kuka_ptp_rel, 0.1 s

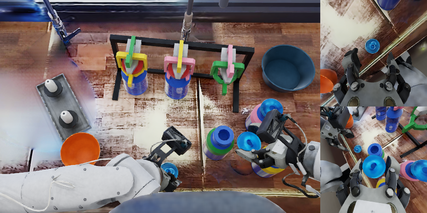R joints -89 -32 98 -124 -10 -26 58, 375 -191 161, 40 74 -54, 82 -56 -15, 64. L joints 23 -57 -12 -124 29 41 -75, 314 4 72, 26 -30 -92, -69 -73 4, 77. Camera 166 20 893, 38 0 -92, 0 -100 0

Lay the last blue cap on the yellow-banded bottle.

R: PTP_REL {A1 -0.55, A2 -0.08, A3 0.29, A4 -0.74, A5 -3.11, A6 -1.74, A7 -0.81}
R: GRIP(54.3)
L: PTP_REL {A1 -1.17, A2 -1.05, A3 0.78, A4 1.03, A5 0.10, A6 0.37, A7 -1.83}
L: GRIP(76.8)
